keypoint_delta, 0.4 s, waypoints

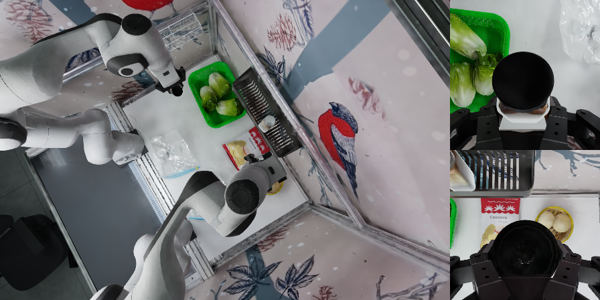R 130 691 -8, 29 94 16, 51 -1 -86, 59. L -215 769 337, 4 100 -8, -86 0 -51, 41. Camera 1177, 0 100 9, 100 0 0

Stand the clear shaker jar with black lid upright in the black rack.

R546454554516499471479501543 L500500500534500520465500479
